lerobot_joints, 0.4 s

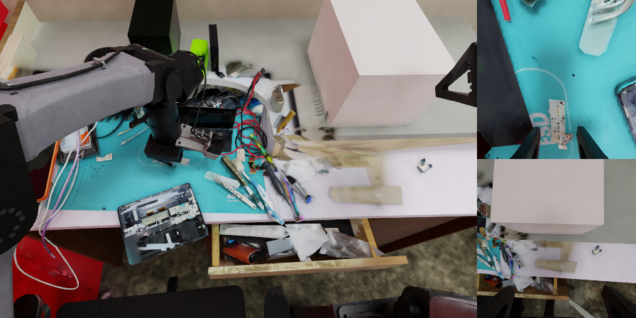R joints -13 77 100 -84 -6 -11, 277 -352 309, 48 1 -88, 0 -100 -1, 92. L joints -32 128 103 -65 1 71, 361 85 23, -2 1 -100, -97 23 3, 40. Camera 62 -5 553, 47 -9 -88, -10 -99 5
{"right_j1.pos": -13.1, "right_j2.pos": 76.6, "right_j3.pos": 99.6, "right_j4.pos": -84.2, "right_j5.pos": -5.9, "right_j6.pos": -11.3, "right_grip.pos": 100, "left_j1.pos": -32.2, "left_j2.pos": 128.5, "left_j3.pos": 102.7, "left_j4.pos": -65.1, "left_j5.pos": 0.6, "left_j6.pos": 70.5, "left_grip.pos": 44}

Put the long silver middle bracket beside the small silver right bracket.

{"right_j1.pos": -13.1, "right_j2.pos": 76.6, "right_j3.pos": 99.6, "right_j4.pos": -84.2, "right_j5.pos": -5.9, "right_j6.pos": -11.3, "right_grip.pos": 100, "left_j1.pos": -32.5, "left_j2.pos": 128.7, "left_j3.pos": 100.8, "left_j4.pos": -62.4, "left_j5.pos": 0.2, "left_j6.pos": 69.7, "left_grip.pos": 44}
